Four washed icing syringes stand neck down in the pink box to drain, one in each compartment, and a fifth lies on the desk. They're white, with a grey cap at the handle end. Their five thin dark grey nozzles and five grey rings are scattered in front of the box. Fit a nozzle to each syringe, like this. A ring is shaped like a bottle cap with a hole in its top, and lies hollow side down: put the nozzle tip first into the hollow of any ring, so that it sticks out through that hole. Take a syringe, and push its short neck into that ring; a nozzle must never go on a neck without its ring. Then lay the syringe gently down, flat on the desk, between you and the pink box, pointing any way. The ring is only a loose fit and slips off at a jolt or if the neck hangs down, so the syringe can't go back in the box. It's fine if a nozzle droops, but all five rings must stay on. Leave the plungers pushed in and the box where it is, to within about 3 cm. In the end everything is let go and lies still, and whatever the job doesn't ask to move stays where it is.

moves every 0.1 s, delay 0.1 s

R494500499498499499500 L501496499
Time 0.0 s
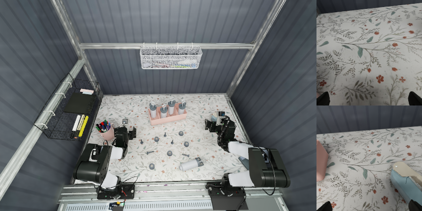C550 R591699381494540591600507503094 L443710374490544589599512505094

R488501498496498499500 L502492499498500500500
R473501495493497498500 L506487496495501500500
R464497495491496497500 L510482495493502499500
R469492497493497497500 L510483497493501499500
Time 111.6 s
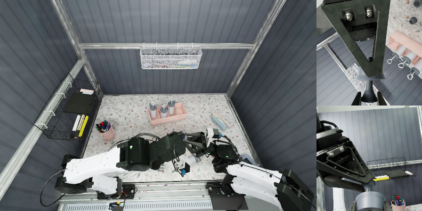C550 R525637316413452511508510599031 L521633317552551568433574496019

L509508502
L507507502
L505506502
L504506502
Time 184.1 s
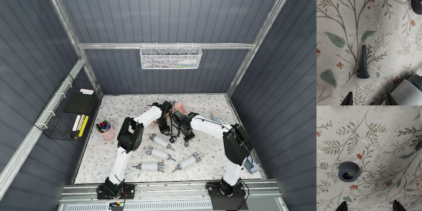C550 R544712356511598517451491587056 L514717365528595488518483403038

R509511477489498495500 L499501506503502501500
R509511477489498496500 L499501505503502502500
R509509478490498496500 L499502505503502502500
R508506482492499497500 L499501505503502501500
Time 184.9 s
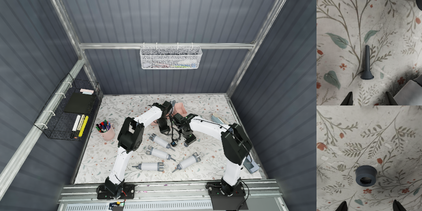C550 R547715351516598508449501586056 L514718367526596490515486402038

R499498502 L500498502
R499498503 L501498501
R499498503 L500498501
R499498503 L500499501
R499498503
R499499503
R499498503
R499499502
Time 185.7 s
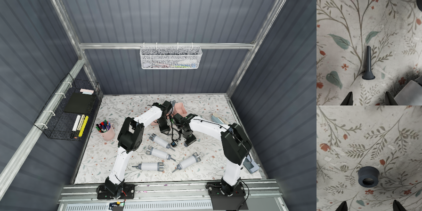C550 R547715350516598507449502586056 L514717367526596491515487402038

R499499502
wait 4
R500503500 L501502499
R501506499 L502505499
R501514499 L504511498499501500500
R502522497 L505517498499502500500
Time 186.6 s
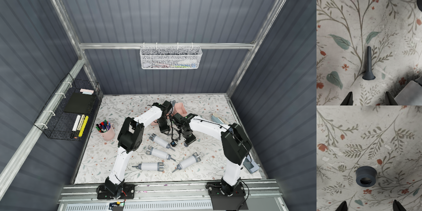C550 R546714351515598508449501586056 L514717367527596491515487402038

R504528495 L505522497
R504530494 L504524496
R502524497 L503520495
R500519498 L501518494
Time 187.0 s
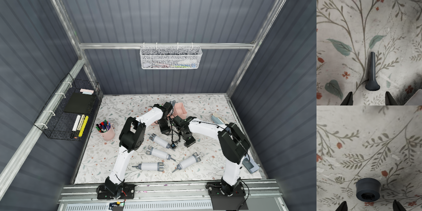C550 R547720350516598507450502586056 L515721368527596491515487402038

R500512499 L501513494
R501510498 L500511494
R502508496 L500509493
R503507495 L499509492498502501500
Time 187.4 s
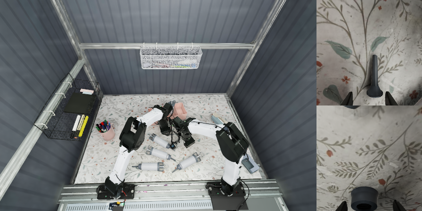C550 R546723351515599509450500586056 L516724369527596492514488402038

R504507494 L499509492498502501500
R504507494 L499509492497502502500
R503506495499499499464 L499507493498502501470
R502503497499499500464 L499504496499501501470
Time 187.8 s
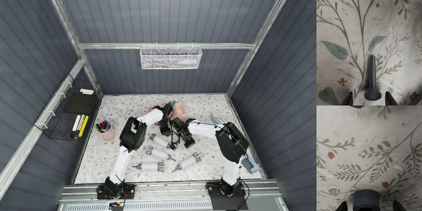C550 R547725350515598508450501586048 L515725368526596491513487402031

R500501499500499500482 L499501498499500500485
R500500499500499500490 L499500498499500500491
R500500499500500500490 L499500498499500500491
R500500499500500500490 L499500498499500500491
R500496499 L499496498
R500491499 L499491498
R500480497500500502490 L499480498502501500490
R500469494499500504490 L498470498503502501490
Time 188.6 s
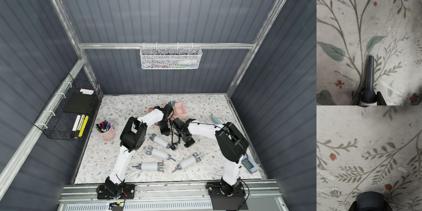C550 R547725350516598508450501586031 L516726367526596490513487402018

R499458487498502510490 L496459496508505502490
R496449483497503517490 L496448497513507503490
R495449478496504522490 L495442499520509503490
R497455473493505525490 L492444498523510503490
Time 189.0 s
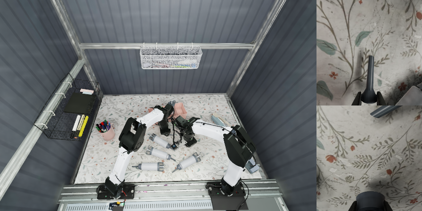C550 R546715346506600507451497587031 L515720364523597492508490401018

R498462469491504526490 L489450497524511505490
R496463468490504527490 L489454499525511505490
R493462469491503528490 L492453502526511505490
R490460471491503529490 L492451501527511505490
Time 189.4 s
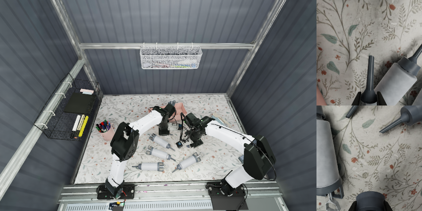C550 R547705338483598501457492590031 L512708359518598506495507400018

R489460472492503530490 L493447501528511504490
R489460473492503530490 L493445499528511504490
R488459473492503531490 L493444498528510504490
R487458475492503531490 L493443498528510504490
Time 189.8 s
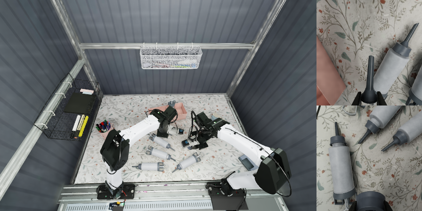C550 R545695331458590496465487593031 L510697355515596524480527406018

R486457476492503531490 L492443496527509504490
R486457477491504532490 L492442494527509503490
R486456479491504532490 L492440492527509503490
R486455480492504532490 L492439491527509503490
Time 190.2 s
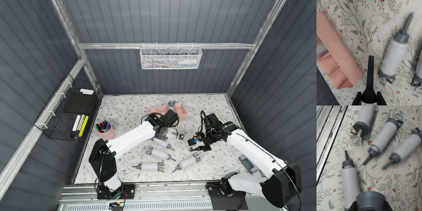C550 R543686325435576493473486595031 L508684349515590542465544417018

R485454483492504532490 L492437490527509503490
R485453484493504533490 L491437488526508504490
R486452488493504533490 L489437486526508504490
R486450489494504533490 L489436484526507504490
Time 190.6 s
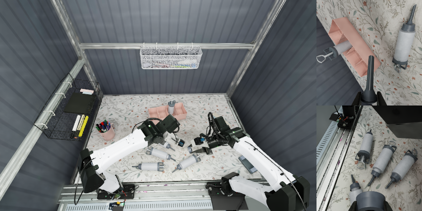C550 R540677319417555492482488598031 L508670343519579558452559435018

R487451492495503532490 L488435485525506503490
R488452494495503530490 L488435486524505502490
R490456497497502526490 L489440491521503500490
R490456498497502524490 L489439491520503500490
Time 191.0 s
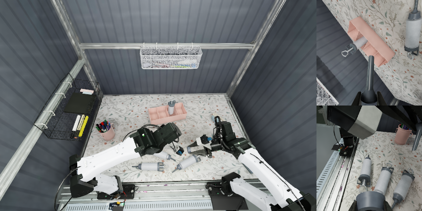C550 R537669316405531494492492599031 L508657335523569569441566454018

R491455499498502524490 L489439489520503499490
R491457498499501523490 L489440488519502499490
R492454498501502523490 L487439486519502498490
R492451498502502524490 L486438486519502498490
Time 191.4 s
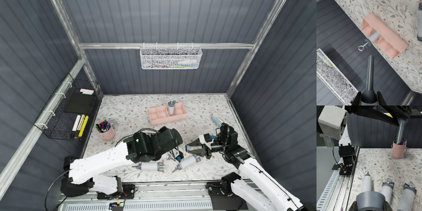C550 R534664316401512497497499600031 L509645329527559576434569470018

R494451498503503523490 L486440487519502497490
R494447499503506526490 L487442487518502497490
R493443501502508529490 L488444487518501497490
R493442502501509530490 L492454491515499496490
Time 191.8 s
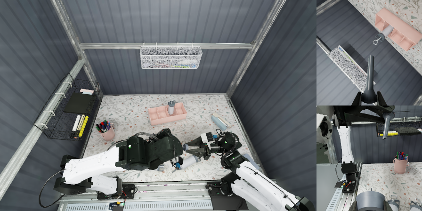C550 R531657314400494497497503600031 L509633322533549581430570486018

R496445505500510529490 L494466496512497496490
R500448507501510527490 L495476501509495496490
R503452506502510525490 L497481503506495496490
R505458506502509522490 L498482503505495494490
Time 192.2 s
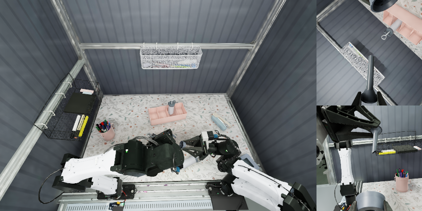C550 R526649314403475502500507600031 L510629319535543583428569494018

R506462505502508520490 L497482504504495493490
R506467505502507518490 L497482504504496492490
R507469503503507516490 L497482504504496491490
R507470502502506515490 L498483503504496491490
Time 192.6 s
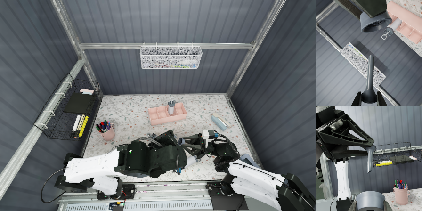C550 R524645315406465506503510599031 L511629319534543584427568495018

R506471502502506515490 L499484503504496492490
R506474503502505513490 L499485503503496492490
R507477503502505511490 L498485504503495492490
R509478502503505510490 L497485504503495492490
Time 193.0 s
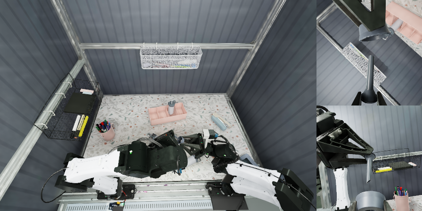C550 R523642316409459509504511599031 L512629319534542584427568496018

R509479501503504508490 L496484504503495492490
R508481500503503507490 L496483504503495491490
R508482500503503507490 L495483504503495491490
R507483500503502506490 L496484504503496492490
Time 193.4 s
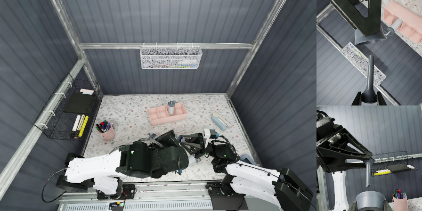C550 R524641316411456510506511599031 L512629319533541585427568495018

R506486499503502505490 L497486502502498493490
R504490500502501503490 L497489501501499495490
R502493500 L497492500500500496490
R500496501 L497495500
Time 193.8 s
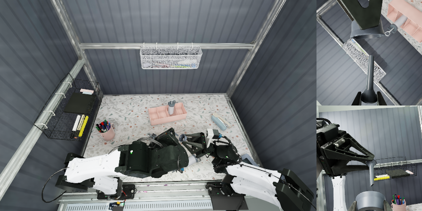C550 R525638316413452511507510599031 L512626320533538587431572495018

R499498500 L498498500
hold
L501502500
L501503500
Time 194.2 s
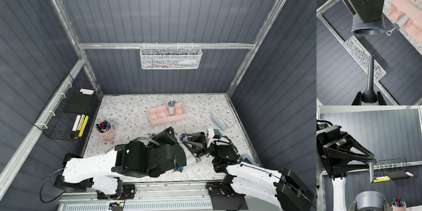C550 R526637316413451510507509599031 L511624320534537587433574495018

L501503500
L501503500
L502503499
L502503499
L502503499
L501503500
L501502500
L501502500
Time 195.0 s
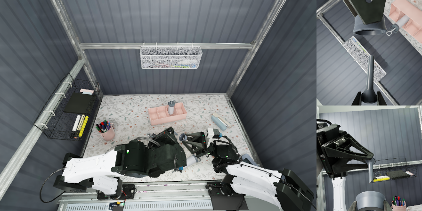C550 R525637316413451511507509599031 L511625320534537586433574495018

L501502500
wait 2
L502502499
L503503499
L507505499
L509507498
L513509497
